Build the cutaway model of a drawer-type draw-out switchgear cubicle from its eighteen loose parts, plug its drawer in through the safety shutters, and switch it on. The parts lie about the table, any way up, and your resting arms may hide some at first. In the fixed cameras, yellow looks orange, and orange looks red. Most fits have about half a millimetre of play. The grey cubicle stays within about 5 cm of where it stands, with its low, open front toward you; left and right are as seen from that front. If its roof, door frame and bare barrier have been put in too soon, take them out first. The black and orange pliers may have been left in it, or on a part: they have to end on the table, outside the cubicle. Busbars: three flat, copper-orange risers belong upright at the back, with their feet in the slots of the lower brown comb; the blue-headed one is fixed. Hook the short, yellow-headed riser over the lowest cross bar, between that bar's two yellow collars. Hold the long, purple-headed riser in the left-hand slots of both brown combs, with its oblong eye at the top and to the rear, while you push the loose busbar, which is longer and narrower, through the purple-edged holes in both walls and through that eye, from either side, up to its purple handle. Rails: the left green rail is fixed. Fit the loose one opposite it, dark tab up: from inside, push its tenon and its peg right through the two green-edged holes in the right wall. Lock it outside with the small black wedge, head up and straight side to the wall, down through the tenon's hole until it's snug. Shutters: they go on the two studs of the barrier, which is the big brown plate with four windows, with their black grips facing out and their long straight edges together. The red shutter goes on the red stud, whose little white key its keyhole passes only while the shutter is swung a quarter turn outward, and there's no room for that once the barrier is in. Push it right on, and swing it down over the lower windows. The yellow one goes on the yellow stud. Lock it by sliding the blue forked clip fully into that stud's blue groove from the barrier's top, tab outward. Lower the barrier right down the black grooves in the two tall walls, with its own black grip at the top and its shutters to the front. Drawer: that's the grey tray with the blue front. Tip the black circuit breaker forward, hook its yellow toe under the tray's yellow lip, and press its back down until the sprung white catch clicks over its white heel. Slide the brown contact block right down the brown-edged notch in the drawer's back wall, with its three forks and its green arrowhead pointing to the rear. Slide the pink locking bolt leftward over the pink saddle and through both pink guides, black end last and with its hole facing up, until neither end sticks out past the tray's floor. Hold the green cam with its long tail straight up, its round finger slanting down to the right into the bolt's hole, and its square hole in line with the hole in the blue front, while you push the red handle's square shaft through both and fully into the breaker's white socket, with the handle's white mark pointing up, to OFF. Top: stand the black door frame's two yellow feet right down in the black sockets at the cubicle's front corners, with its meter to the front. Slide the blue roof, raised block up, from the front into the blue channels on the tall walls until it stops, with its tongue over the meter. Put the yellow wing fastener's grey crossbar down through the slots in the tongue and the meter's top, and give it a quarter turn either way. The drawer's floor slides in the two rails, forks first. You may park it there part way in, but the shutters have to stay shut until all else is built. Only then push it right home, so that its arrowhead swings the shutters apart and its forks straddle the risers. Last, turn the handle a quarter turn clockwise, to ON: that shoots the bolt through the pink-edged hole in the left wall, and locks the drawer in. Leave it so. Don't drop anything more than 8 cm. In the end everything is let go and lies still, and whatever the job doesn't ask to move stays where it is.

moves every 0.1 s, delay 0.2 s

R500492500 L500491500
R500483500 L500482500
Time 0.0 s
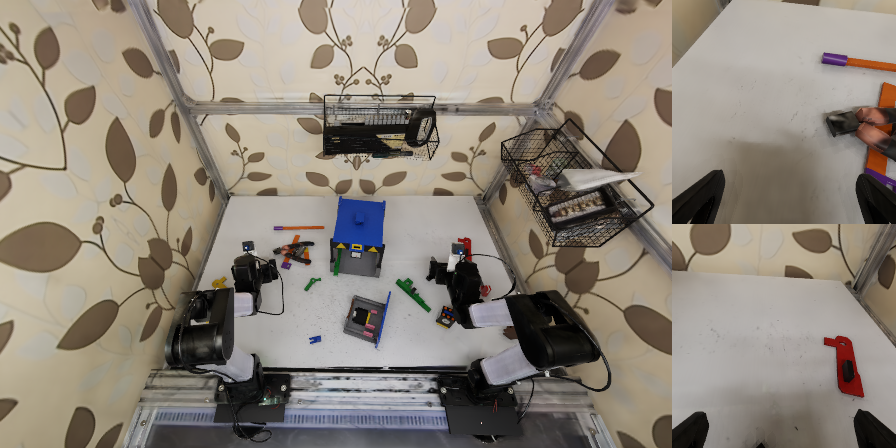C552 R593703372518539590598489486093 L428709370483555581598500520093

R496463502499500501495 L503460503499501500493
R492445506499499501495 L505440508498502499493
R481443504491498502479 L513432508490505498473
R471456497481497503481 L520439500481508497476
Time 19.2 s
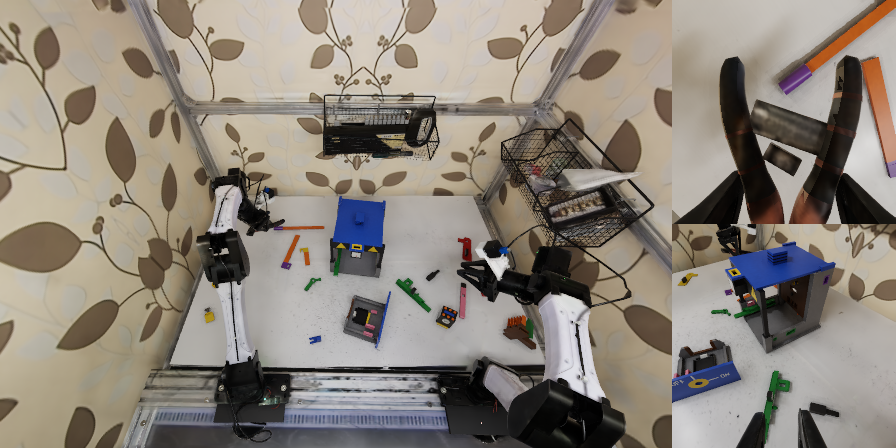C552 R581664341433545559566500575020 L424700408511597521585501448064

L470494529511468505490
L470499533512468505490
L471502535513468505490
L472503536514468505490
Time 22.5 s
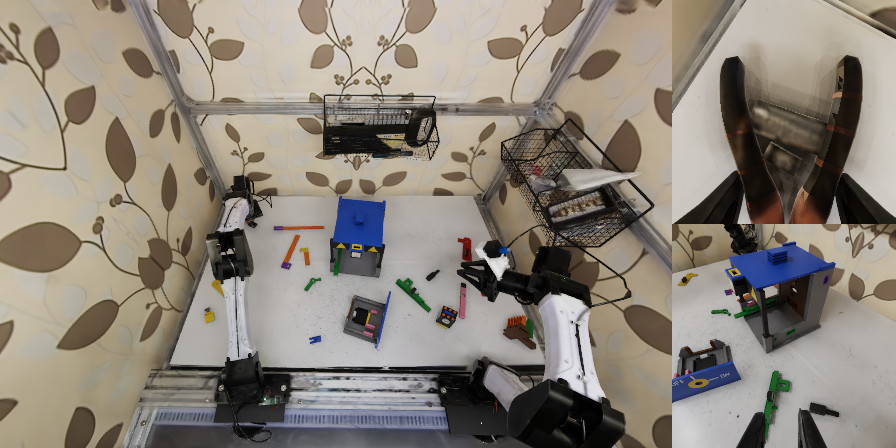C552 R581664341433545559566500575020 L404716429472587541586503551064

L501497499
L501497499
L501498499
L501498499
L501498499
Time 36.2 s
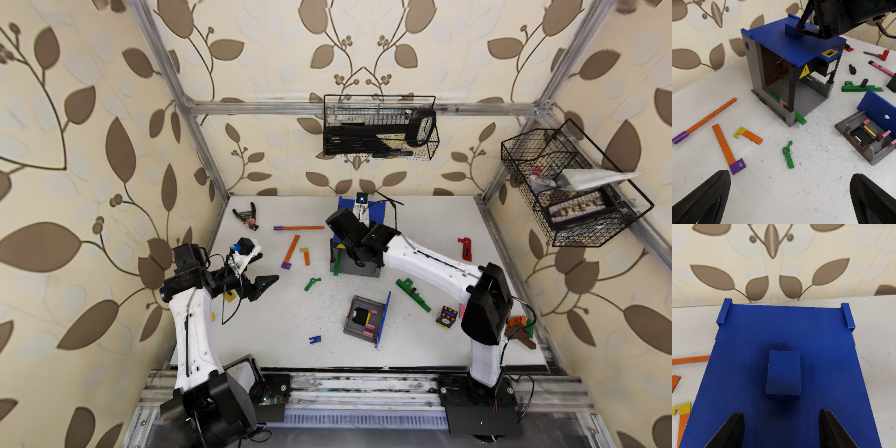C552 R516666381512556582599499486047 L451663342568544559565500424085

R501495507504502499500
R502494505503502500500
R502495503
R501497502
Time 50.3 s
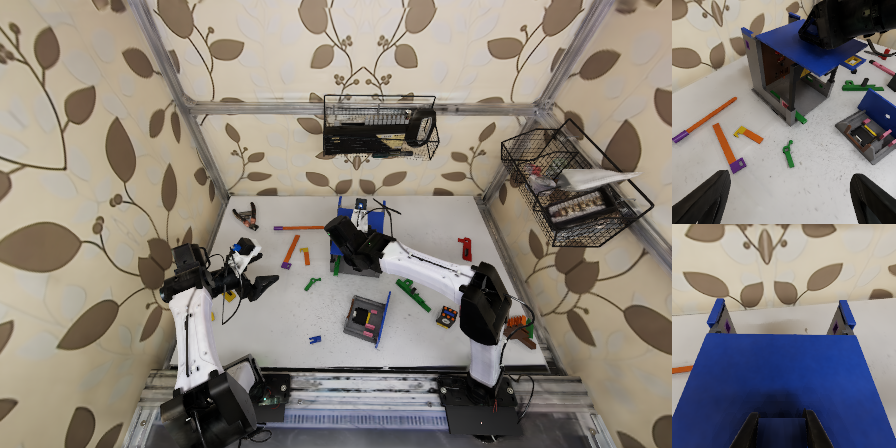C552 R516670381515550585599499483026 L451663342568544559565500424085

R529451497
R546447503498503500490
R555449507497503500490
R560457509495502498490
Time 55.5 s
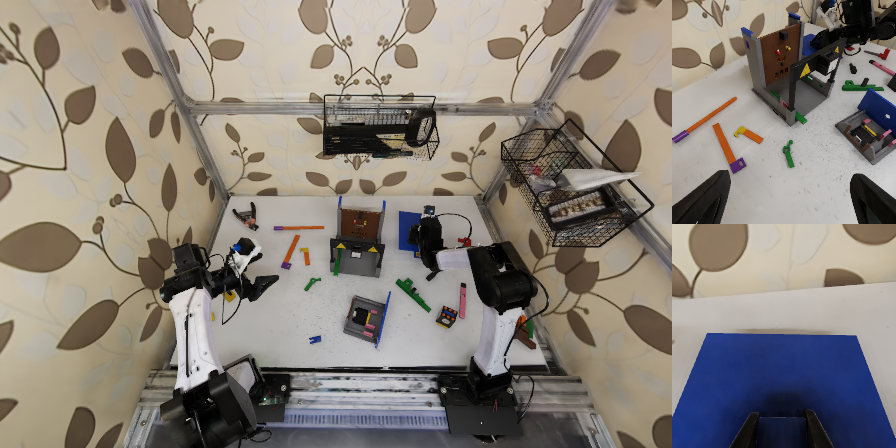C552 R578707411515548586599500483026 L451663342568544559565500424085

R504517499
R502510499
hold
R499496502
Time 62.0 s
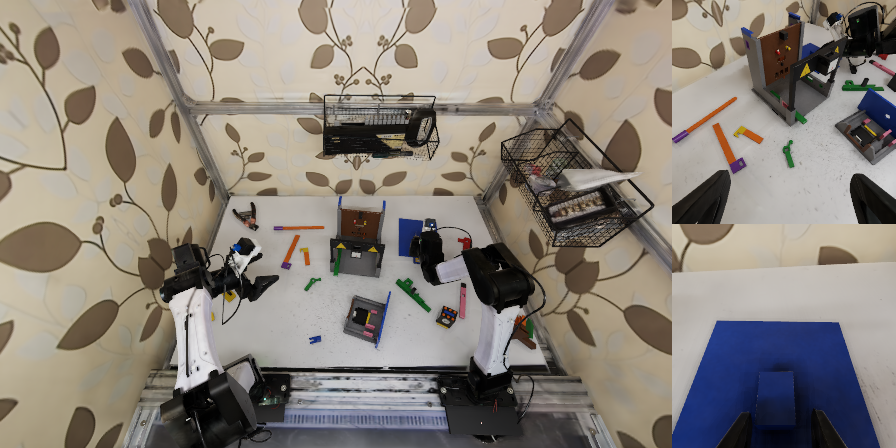C552 R579714403516548586598498482037 L451663342568544559565500424085

R500502499
R500502500
hold
hold
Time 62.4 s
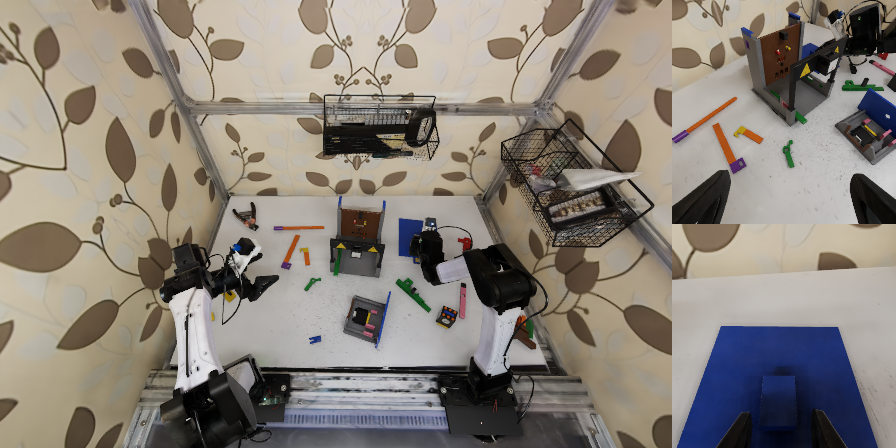C552 R579713403516547587598499482037 L451663342568544559565500424085

R500498499499498500500 L512507503498502502500
R500494498498496499500 L524515507496503505500
R500489497497493499500 L535517510497502506490
R501484496496491498500 L535514514499498505490
R501485495495489497500 L532509519501493504494
R503493495496492497500 L517502521502491503500
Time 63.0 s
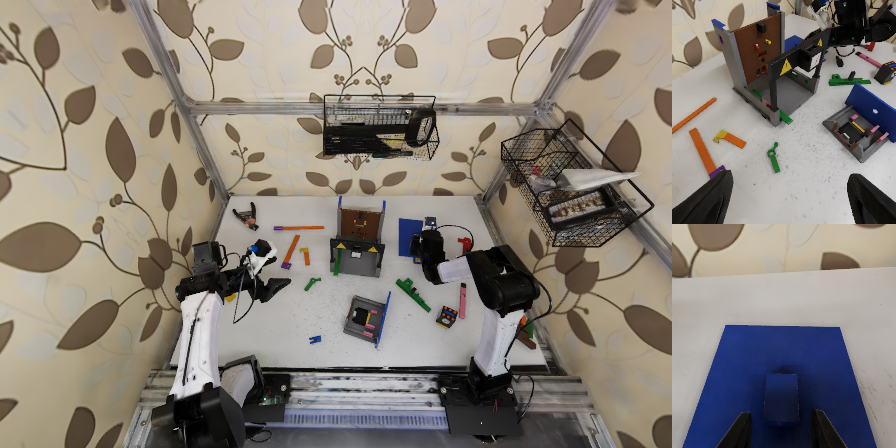C552 R578709402513548587599499486037 L463668341571549550558499419076

R503492491494488497500 L518498522502488500494
R502489485492485496500 L523494523502486497494
R503483483492483496500 L530495519502487496500
R501475478494480496500 L524496524499483498500
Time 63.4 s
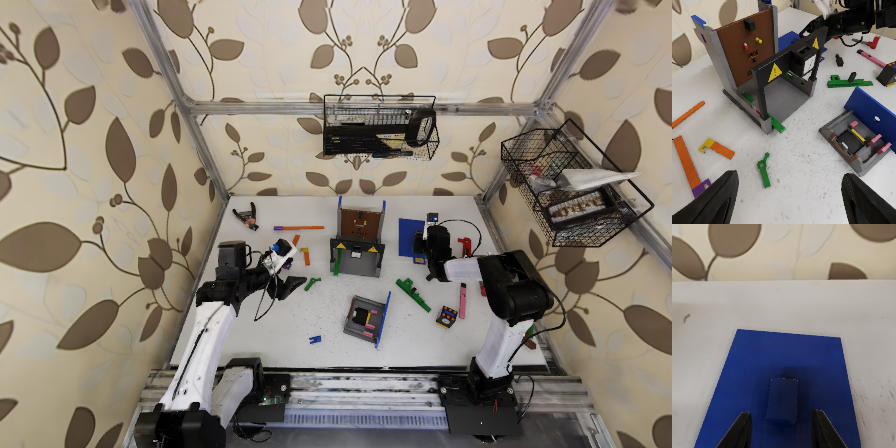C552 R579705400506552585600497494037 L473670343569551551560498420071

R498476472493477496500 L514499531496478501500
R497486473492479497500 L506501530495479502500
R495488469492479497500 L505500530496478503493
R493490465492478498500 L507494529498477504493
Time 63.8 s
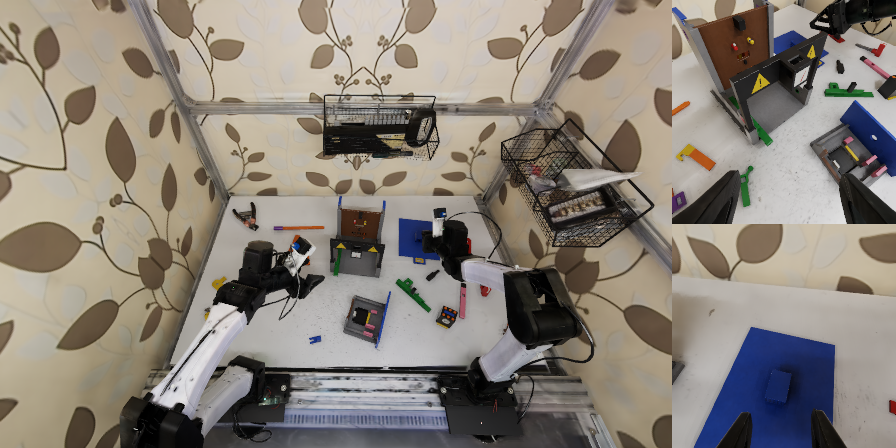C552 R580693394494553585599495510037 L482674345564556553567492426070

R494490464492478498500 L510492528500478504500
R493487461494478499500 L510492527501477503495
R491487460495478500500 L509494526502476503495
R490487456495478500500 L511493524503476503500
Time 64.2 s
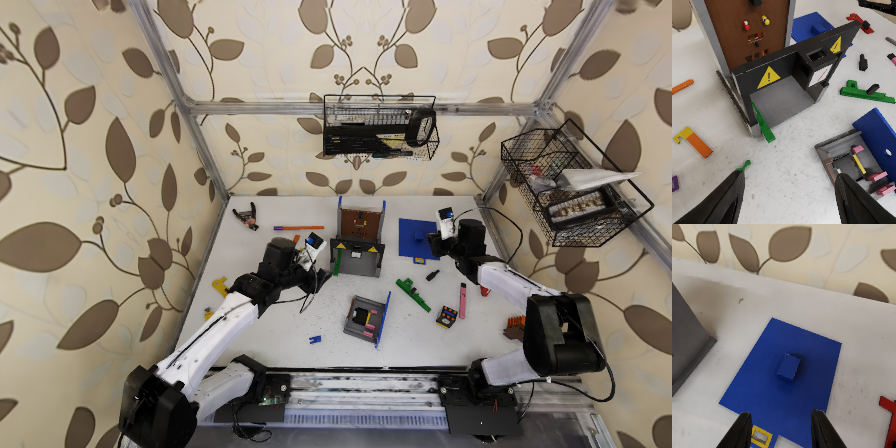C552 R580686385481557580596495526037 L487676349552564557578492438062

R489488454496478501500 L514489523505475502500
R488489453497478502500 L515487522507474502500
R486491452497478502500 L516485520509474501500
R488497466497483502500 L508485519509478500500
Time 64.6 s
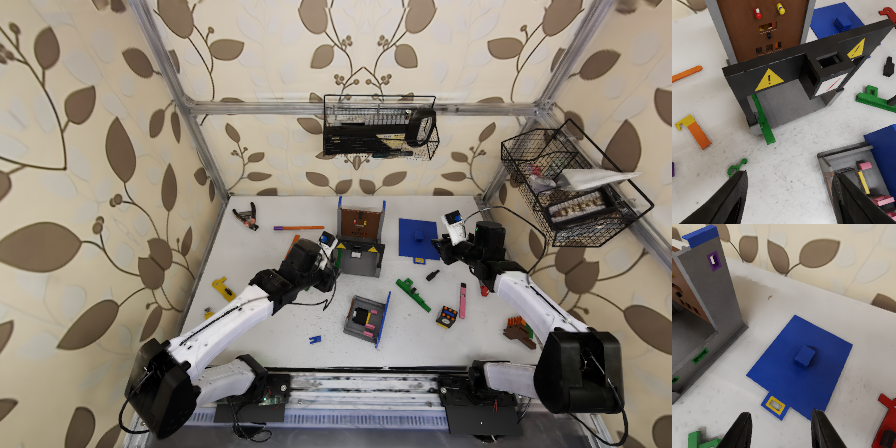C552 R578677373468556576591495542037 L494678350538569562587496451060

R487497466497483503500 L508484516511478499500
R488496463498483504500 L512482513512478498500
R488491456499482504500 L519480510514478498500
R488492466500486504500 L514481511512482497500
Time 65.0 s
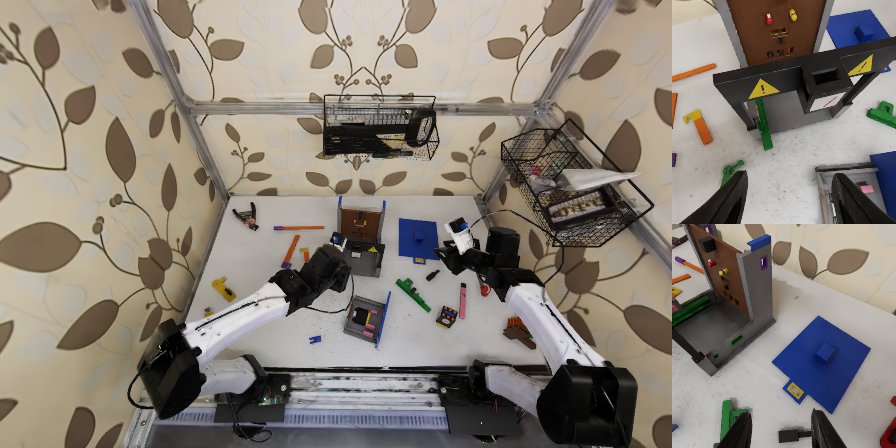C552 R576674363457556571584497554037 L499678350526567569593501464060

R486492465500485504500 L511480510514481496500
R485495462500485505500 L513479508516481495500
R485492455501484506500 L520479505517480494500
R487494466500486505500 L516481506514484494500
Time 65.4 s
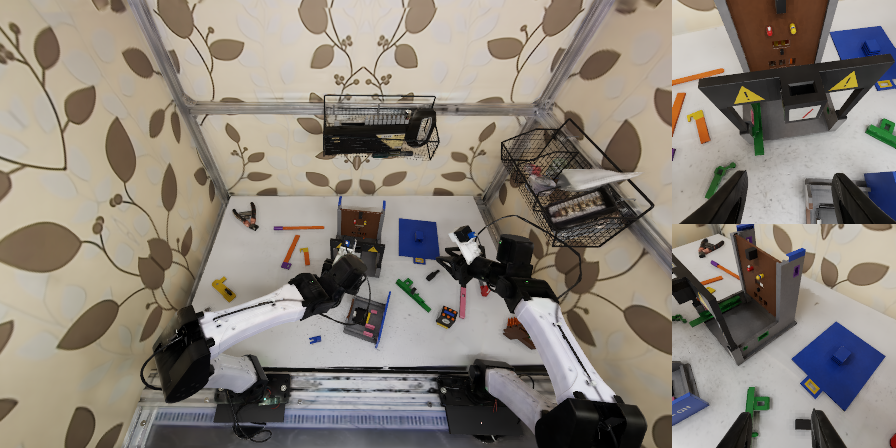C552 R574669353448552568578496563037 L505677348517562577597504475060

R489502465500487505500 L505486519512486495500
R490512462499487505500 L498491529509489495500
R492516459500488505500 L498496532508491496500
R501509470500489504500 L500495525507494497500
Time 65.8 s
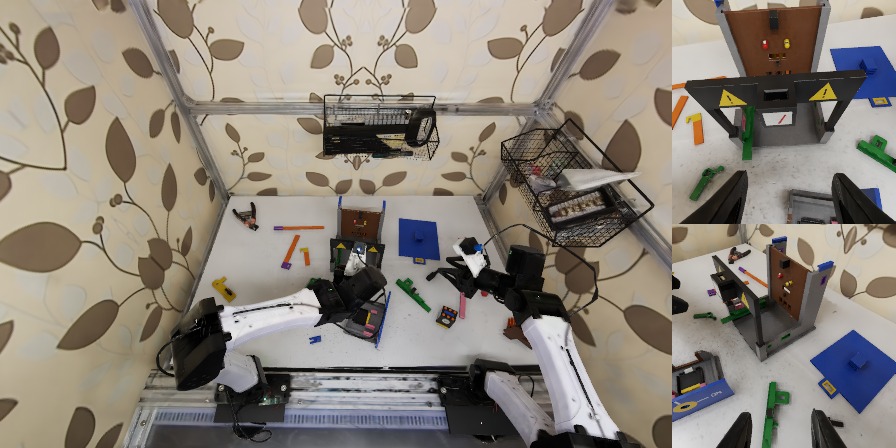C552 R572668342441549564572497569037 L510677349512556582599503483060

R512503485500491504500 L502492515506496498500
R510502494498492504500 L502490510506498498500
R506492500500492504500 L501491508505497499500
R501483502503492503500 L501492508505497499500
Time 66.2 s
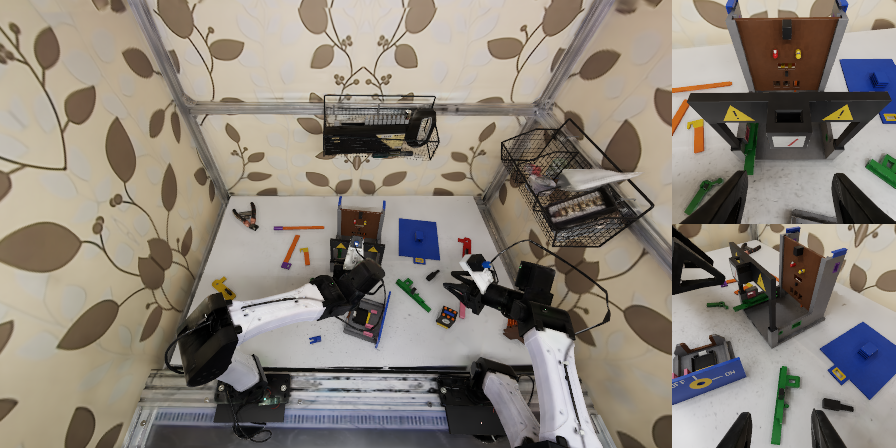C552 R577671337439549562571498570037 L510677353511555583599502486060

R503478505504494503500 L500493508504497499500
R505480506503495504500 L500493507504497499500
R503485504502496504500 L499494506503498500500
R502487503501496505500 L500495504
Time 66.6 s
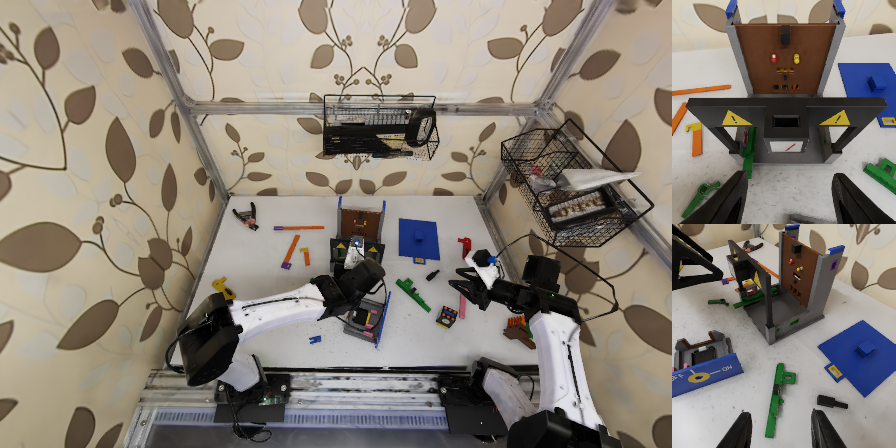C552 R578668338437549561568497573037 L510677354510553584599501487060

R502488502501496505500 L500496502
R503486503502497505500
R503486504502497505500
R501487503502497505500
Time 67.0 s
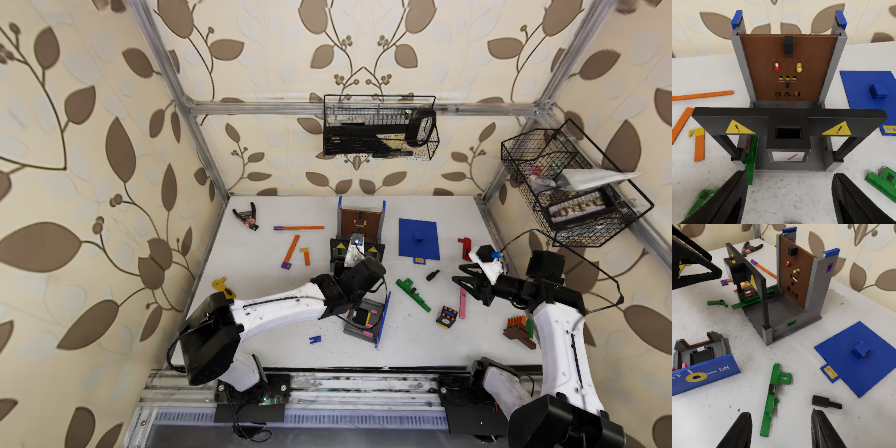C552 R581667340437549560568498574037 L510675355509551586599501488060

R500489502501497505500
R498490500501497505500
R498491500501497505500
R498491499501497505500
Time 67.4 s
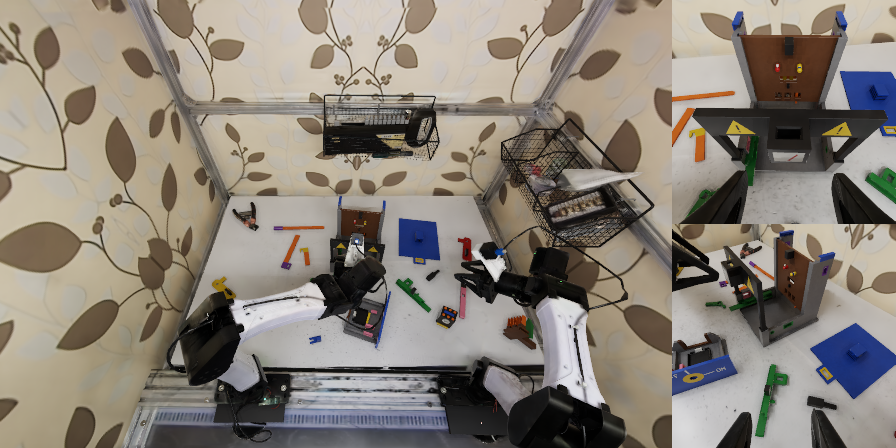C552 R581666341436549560567498574037 L510675355509551586599501489060

R498491500502497505500
R498493500502498504500
R497495499501498503500
R498497499
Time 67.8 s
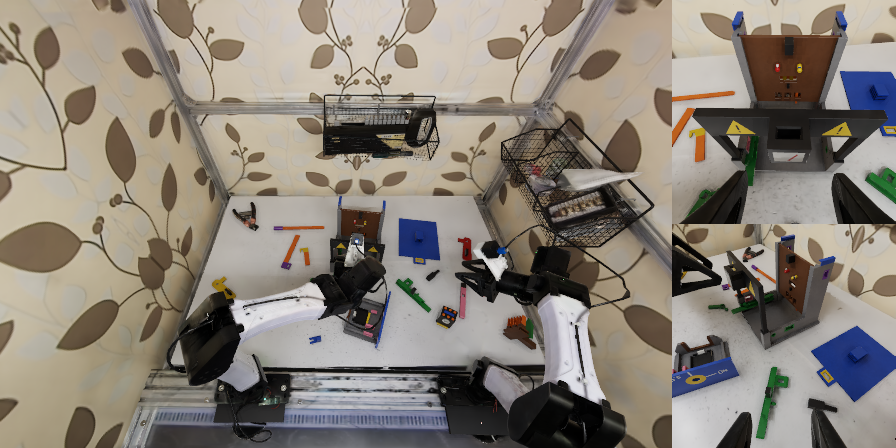C552 R581664341434547559566499575037 L510675355509551586599501489060

hold
hold
hold
hold
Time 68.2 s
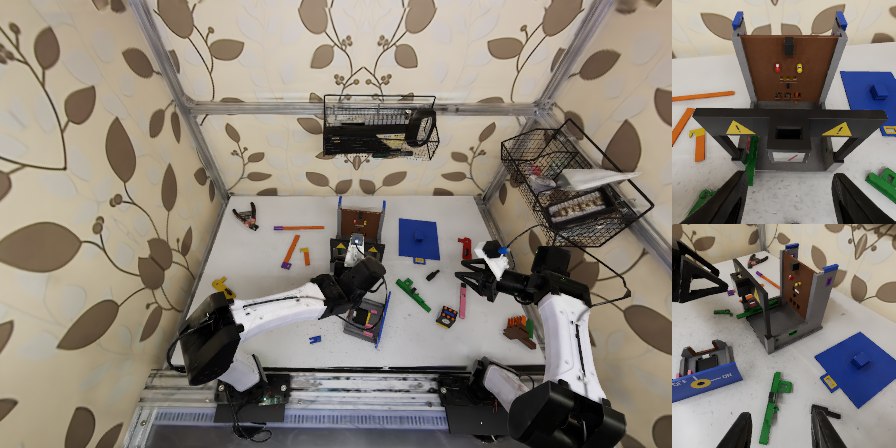C552 R581663341432545558565500576037 L510675355509551586599501489060

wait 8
L501504507
L502509513
L503511518
L505510518
L507506516502501497500
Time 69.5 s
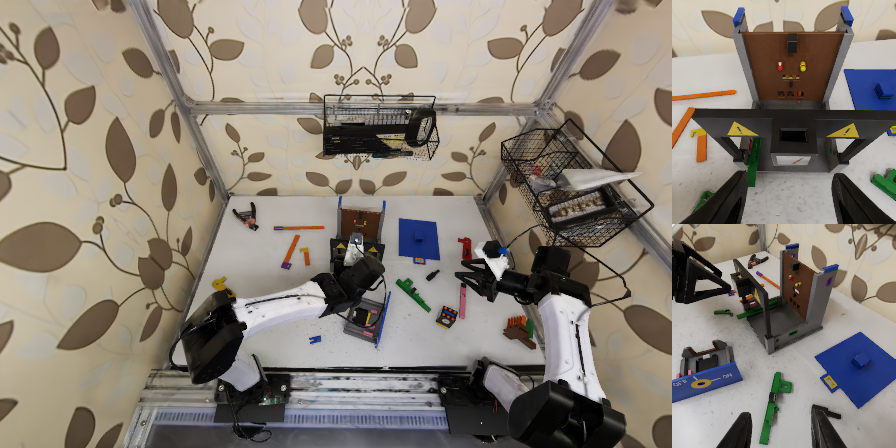C552 R581663341432545558565500576037 L509678357507552585599503490060

L507502514502501496500
L507501512502501497500
L506501511502501497500
L506500508502501497500
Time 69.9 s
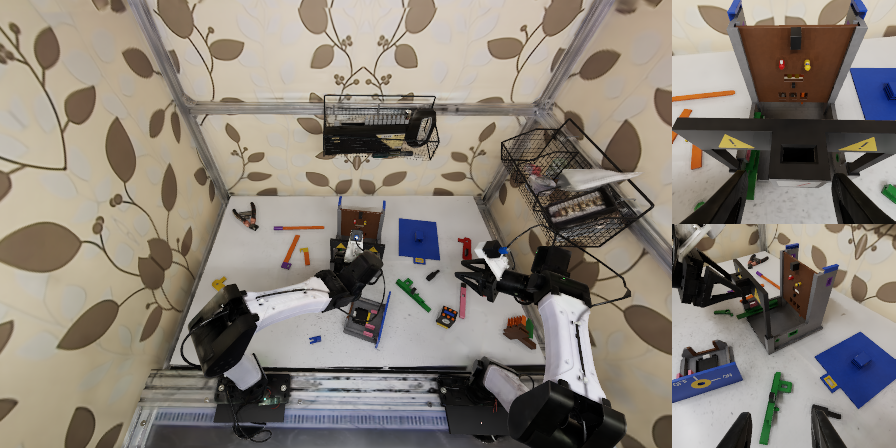C552 R581663341432545558565500576037 L510681361507552585599503490060

L506500508502501497500
L505500508
L505501508
L505500507
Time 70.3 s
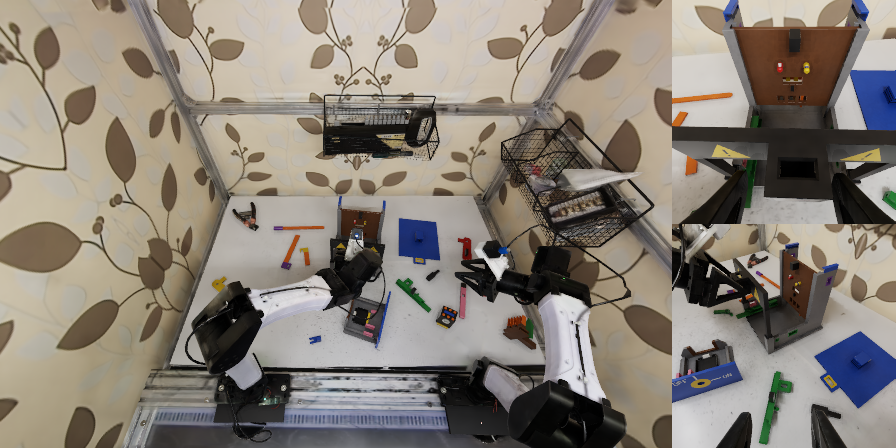C552 R581664341433545558565500576037 L510682363508552585599502489060

L505499505
L504498504
L503498503501500498460
L503498503501500498460
